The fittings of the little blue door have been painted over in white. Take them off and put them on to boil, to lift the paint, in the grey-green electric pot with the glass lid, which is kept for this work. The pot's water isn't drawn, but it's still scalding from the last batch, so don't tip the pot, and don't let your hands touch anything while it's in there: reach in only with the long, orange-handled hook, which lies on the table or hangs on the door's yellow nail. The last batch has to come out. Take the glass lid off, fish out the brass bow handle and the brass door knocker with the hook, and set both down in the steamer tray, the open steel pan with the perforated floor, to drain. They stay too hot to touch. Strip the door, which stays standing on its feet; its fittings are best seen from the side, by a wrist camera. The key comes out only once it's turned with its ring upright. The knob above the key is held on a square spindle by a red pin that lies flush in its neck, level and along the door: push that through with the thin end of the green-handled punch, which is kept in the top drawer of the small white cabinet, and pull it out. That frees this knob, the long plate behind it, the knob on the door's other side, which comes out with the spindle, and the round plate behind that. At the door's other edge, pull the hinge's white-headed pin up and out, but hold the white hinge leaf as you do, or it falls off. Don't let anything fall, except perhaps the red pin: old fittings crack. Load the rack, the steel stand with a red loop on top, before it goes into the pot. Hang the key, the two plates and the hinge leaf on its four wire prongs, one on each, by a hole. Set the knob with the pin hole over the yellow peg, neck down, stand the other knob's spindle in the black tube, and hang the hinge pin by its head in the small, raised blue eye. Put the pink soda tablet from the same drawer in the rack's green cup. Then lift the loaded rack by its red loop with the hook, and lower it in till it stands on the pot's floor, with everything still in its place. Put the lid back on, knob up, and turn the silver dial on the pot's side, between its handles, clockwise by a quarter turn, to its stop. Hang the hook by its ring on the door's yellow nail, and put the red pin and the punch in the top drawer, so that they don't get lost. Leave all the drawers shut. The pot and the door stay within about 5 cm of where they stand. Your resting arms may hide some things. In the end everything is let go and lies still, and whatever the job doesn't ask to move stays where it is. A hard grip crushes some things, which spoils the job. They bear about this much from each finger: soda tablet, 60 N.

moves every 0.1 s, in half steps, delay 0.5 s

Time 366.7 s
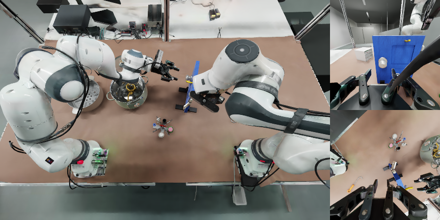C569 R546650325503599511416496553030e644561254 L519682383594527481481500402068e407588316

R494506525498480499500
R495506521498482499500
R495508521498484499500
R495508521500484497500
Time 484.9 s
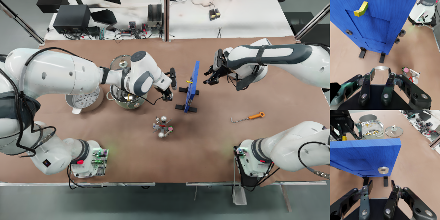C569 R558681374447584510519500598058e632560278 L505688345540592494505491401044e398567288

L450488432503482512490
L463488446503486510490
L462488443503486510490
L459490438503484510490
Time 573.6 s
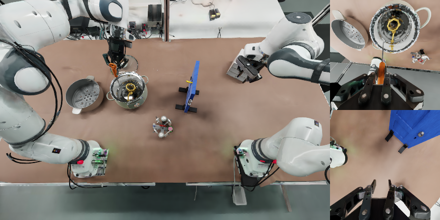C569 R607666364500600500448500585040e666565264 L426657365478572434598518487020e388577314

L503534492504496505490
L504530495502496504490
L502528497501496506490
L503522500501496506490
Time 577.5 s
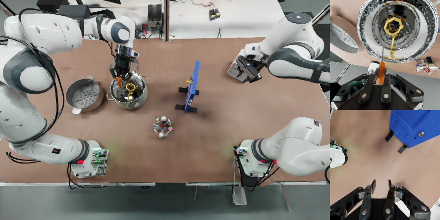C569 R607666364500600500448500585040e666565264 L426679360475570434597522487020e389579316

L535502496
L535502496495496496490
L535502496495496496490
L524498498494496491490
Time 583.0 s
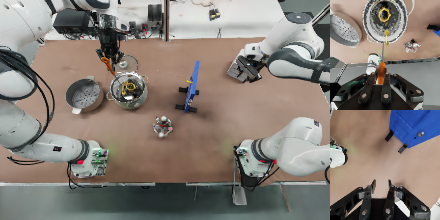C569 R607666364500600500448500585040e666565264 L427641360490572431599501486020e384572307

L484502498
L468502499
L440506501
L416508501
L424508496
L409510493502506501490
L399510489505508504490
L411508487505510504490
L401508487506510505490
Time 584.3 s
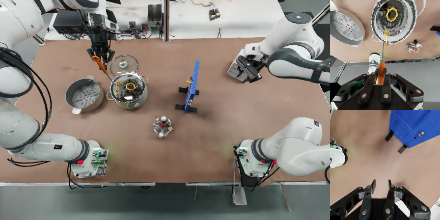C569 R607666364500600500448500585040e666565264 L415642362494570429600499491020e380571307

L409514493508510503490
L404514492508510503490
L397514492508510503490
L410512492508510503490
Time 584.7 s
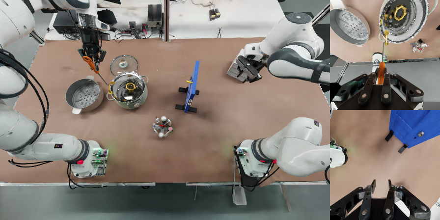C569 R607666364500600500448500585040e666565264 L404642362494570429600499491020e378570305

L404512492508510503490
L397512492508510503490
L410510492508512503490
L403510491506512502490
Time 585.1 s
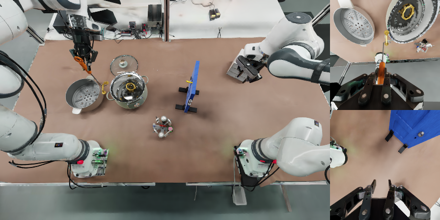C569 R607666364500600500448500585040e666565264 L393643362494570429600499491020e375569303

L397510492505512504490
L410510492505512504490
L407512492505510504490
L403514491506512505490
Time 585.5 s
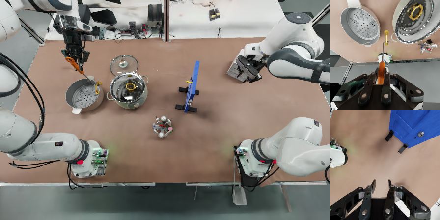C569 R607666364500600500448500585040e666565264 L381645363494570429600499492020e373568302

L404524492506512505490
L411532490505512504490
L429548488503512502490
L444562489503512502490
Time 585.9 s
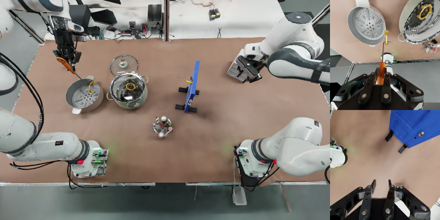C569 R607666364500600500448500585040e666565264 L370646363495570429600499492020e371568302

L458574490502512504490
L465580490502514504490
L469582492502514504490
L470582493502514504490
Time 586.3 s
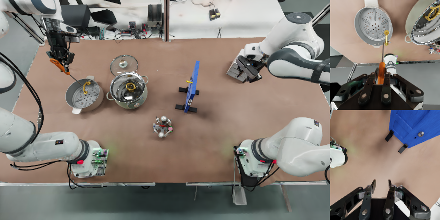C569 R607666364500600500448500585040e666565264 L360649363495571430600499492020e369568302

L470580493502512504490
L471580492501512506490
L471578492501512506490
L471578492501512506490
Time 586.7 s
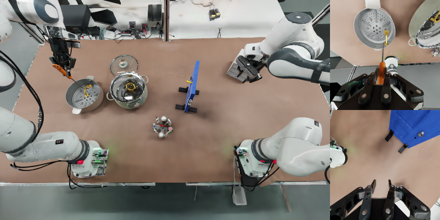C569 R607666364500600500448500585040e666565264 L358659363495571430600499492020e368569303

L476566492503510510490
L479556492503510512490
L484540491504510515490
L489530492504512518490
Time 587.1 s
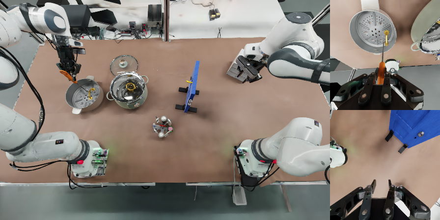C569 R607666364500600500448500585040e666565264 L358671363495571430600498491020e368570306

L493524493505512521490
L496522492505512521490
L497522490505512521490
L497524490505512521490
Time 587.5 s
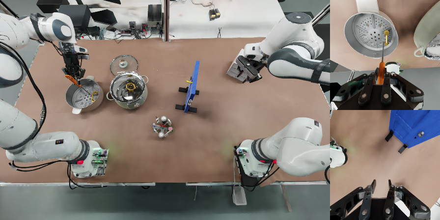C569 R607666364500600500448500585040e666565264 L358681363495571430600499492020e367572309

L490518493504512518490
L487516493504512518490
L487516493504512518490
L489518495504512518490
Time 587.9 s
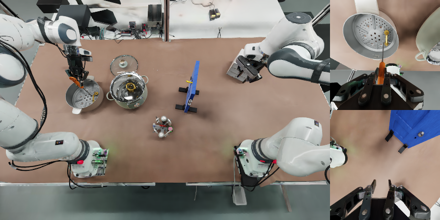C569 R607666364500600500448500585040e666565264 L360684362490571430600505492020e369573310

L492520494504512518490
L492520494504512518490
L489518495505512516490
L485514497505512514490
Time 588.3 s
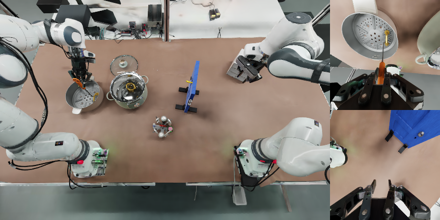C569 R607666364500600500448500585040e666565264 L362686362486571431599511492020e370573310

L480510498503512510490
L477508498504512508490
L477508498504512508490
L477508498504512508490
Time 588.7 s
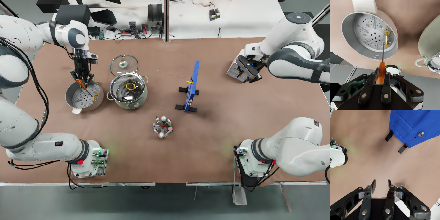C569 R607666364500600500448500585040e666565264 L364688361482570431598517492020e371573311

L477508498504512508490
L477508498503512507490
L477508498503512507490
L484506495504510505490
L485504497502510504490
L485504497502508504490
L485502497502508504490
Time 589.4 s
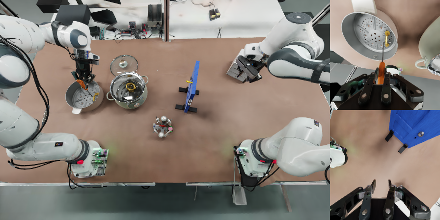C569 R607666364500600500448500585040e666565264 L365688361480570431598519491020e372573311

L485502497502508504490
L485502497502508504490
L485502497502508504490
L485502497502508504490
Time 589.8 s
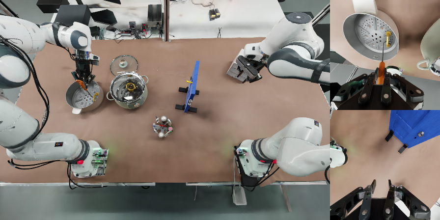C569 R607666364500600500448500585040e666565264 L364689361479570432597520490020e372573311

L488502496503506502490
L492498497
L494496498
L494492498
L495492496
L495492496
L495492496
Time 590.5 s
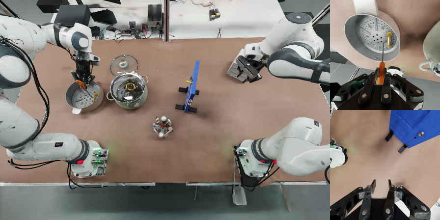C569 R607666364500600500448500585040e666565264 L363690361476570433597522488020e372573311

L495492496
L495492496
L497492498
L497494498
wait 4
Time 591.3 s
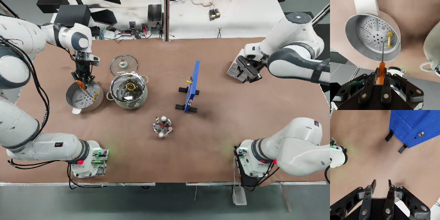C569 R607666364500600500448500585040e666565264 L362690361476570433597522488020e372573310

hold
hold
hold
L490502503
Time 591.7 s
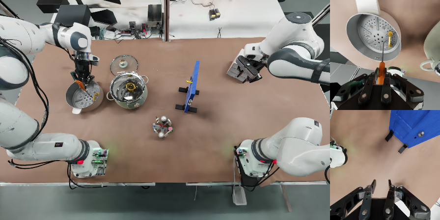C569 R607666364500600500448500585040e666565264 L362689361475571434597522488020e372572309

L482502504
L476502505
L472502504
L471502506
L470502508
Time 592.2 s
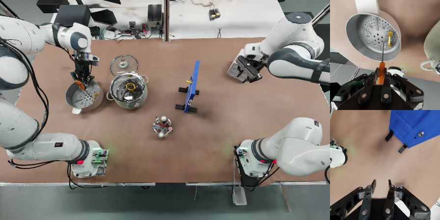C569 R607666364500600500448500585040e666565264 L362689361475571434597522487020e372572309

L470502508
L469502509
L473494510
L476488510
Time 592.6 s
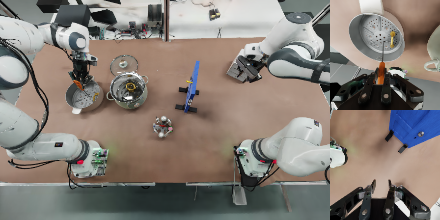C569 R607666364500600500448500585040e666565264 L358689361475571434597522487020e372572309

L486474509
L491462509
L495454506
L495450504
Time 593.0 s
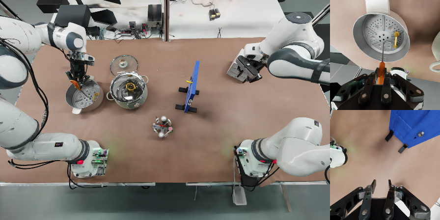C569 R607666364500600500448500585040e666565264 L354689361475571434597522486020e371572309

L496460502
L496474502
L497486500
L497492500
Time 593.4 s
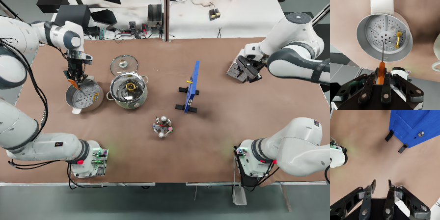C569 R607666364500600500448500585040e666565264 L352687362475571435597522487020e371572309

L497492500
L497492500
L497492500
L497492500
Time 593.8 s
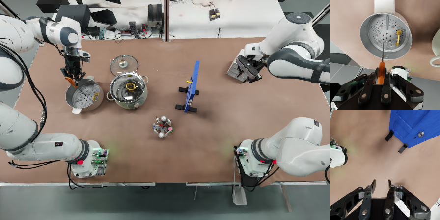C569 R607666364500600500448500585040e666565264 L352682362475572435597522487020e371570306

L497492500
L498494503
L499498504
L504502505
L505504504
L505504504
L505504504
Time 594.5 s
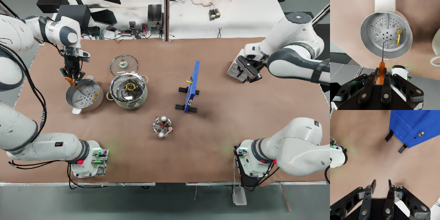C569 R607666364500600500448500585040e666565264 L351681362475571434597522487020e371570306

L505504504
L505504504
L504504505
L502504504
L502504504
L500504503
hold
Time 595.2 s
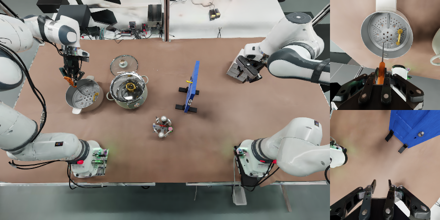C569 R607666364500600500448500585040e666565264 L351681362475571434597522487020e370570306

hold
hold
L502486501
L502470501
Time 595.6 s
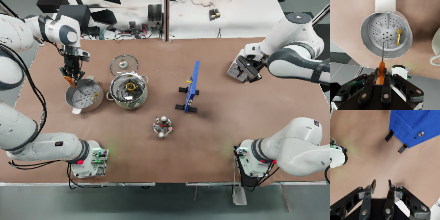C569 R607666364500600500448500585040e666565264 L351681362475571434597522487020e370571307

L502438501
L503414500
L506390499
L510376497
L523378499
L537388500
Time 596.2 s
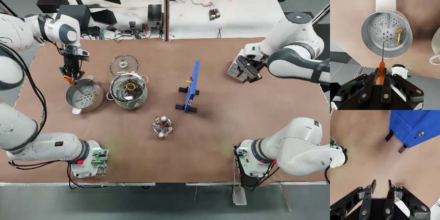C569 R607666364500600500448500585040e666565264 L351679363475570433597522487020e370571307

L556410504
L573430508
L601450514
L626464517501496496490
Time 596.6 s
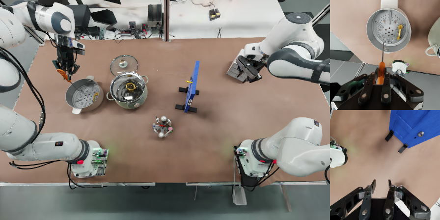C569 R607666364500600500448500585040e666565264 L351664363475569432597522488020e371569304

L648478524501492498490
L659488529501492498490
L666498534500492497490
L667504535500492497490
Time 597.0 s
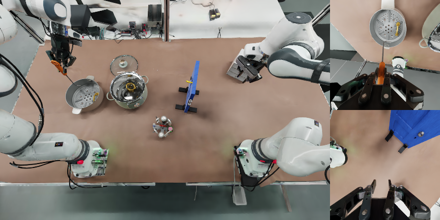C569 R607666364500600500448500585040e666565264 L357649364473570433596523486020e373567301

L666510536498492499490
L666514536498492499490
L656520534498492499490
L645524531498490496490
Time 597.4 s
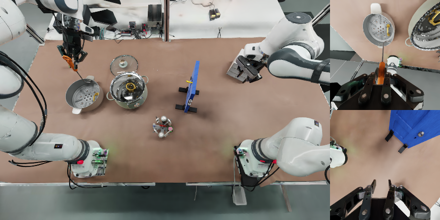C569 R607666364500600500448500585040e666565264 L377644367474571434596523486020e377569303

L617532526498490496490
L595540519500492497490
L574540514498492499490
L565540510500492497490
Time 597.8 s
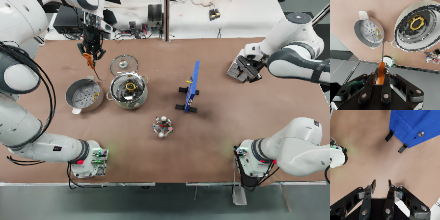C569 R607666364500600500448500585040e666565264 L400646371474571434596523486020e382575312

L551526505500492497490
L539514504502492497490
L530504502502492497490
L527500500502492497490
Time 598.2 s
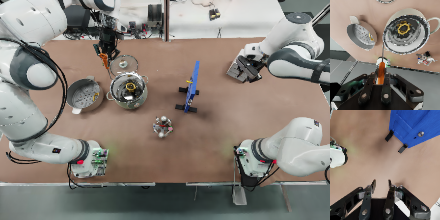C569 R607666364500600500448500585040e666565264 L415651375474570434596523487020e388582320

L527500497502492497490
L527500497502494497490
L525502496502494497490
L525502496501494498490
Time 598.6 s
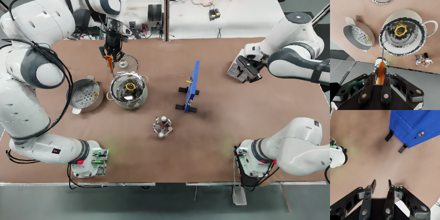C569 R607666364500600500448500585040e666565264 L419655376474569432596523487020e390585323

L525502496501494498490
L525502496501494498490
L525502496501494498490
L525502496501494498490
L522502496501494498490
L516502499
L506504502
L502504504
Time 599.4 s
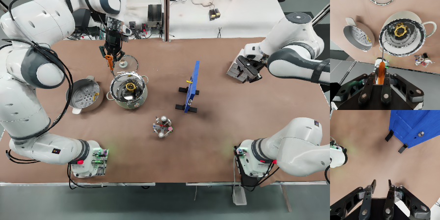C569 R607666364500600500448500585040e666565264 L419655377475570433597523488020e390586323

L502504504
L502504504
L503504502
L503504502
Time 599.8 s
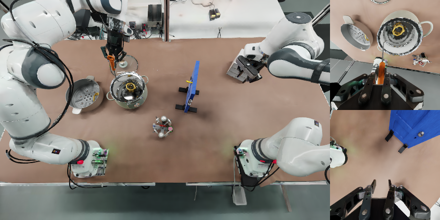C569 R607666364500600500448500585040e666565264 L422655376476570432597522489020e390586323

L502502501
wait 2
L498508506501494498490
L496516509501490498490
L489528515500482500490
L484538518500474500490
L483548517500474500490
L481552516498476499490
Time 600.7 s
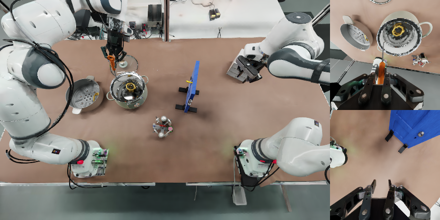C569 R607666364500600500448500585040e666565264 L422655376477570432597522490020e390586323

L485554507498484499490
L491554499498490499490
L496554492
L498550489
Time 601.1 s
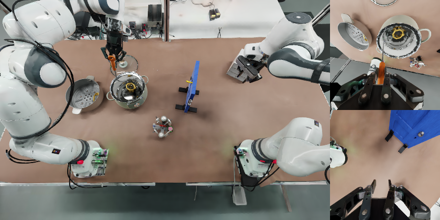C569 R607666364500600500448500585040e666565264 L421659379483571431597522499020e389587324

L498536489
L497530488
L495526489
L495518489
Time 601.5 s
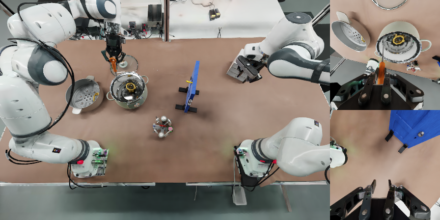C569 R607666364500600500448500585040e666565264 L419667382489570430597522507020e388589327

L494518491
L494518491
L494516491
L493516490
